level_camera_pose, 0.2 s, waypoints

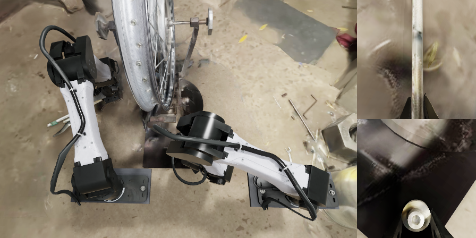R 13 833 162, -31 84 45, 80 -3 60, 36. L -405 831 435, -54 84 8, -43 -36 83, 14. Camera 857, -6 93 36, 100 6 0
R503708291469584545580497560036 L399708359446584508457464583014

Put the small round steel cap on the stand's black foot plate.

R501707291468583545581499559000 L398708359445583509457463582000
